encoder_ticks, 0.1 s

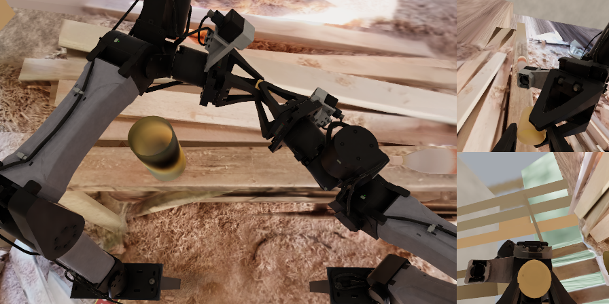R joints 43 65 40 31 6 107, 300 -36 327, 79 60 9, -12 31 -94, 27. L joints -26 101 102 -45 65 32, 310 -24 332, -13 -94 -31, -98 9 16, 34. Camera -8 -5 763, 41 6 -91, 2 -100 -5
2536,2789,2504,2404,2114,3270,27,1747,3200,3212,1534,2788,2413,34

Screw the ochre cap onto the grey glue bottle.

2535,2788,2505,2399,2106,3271,0,1739,3197,3201,1552,2779,2391,33
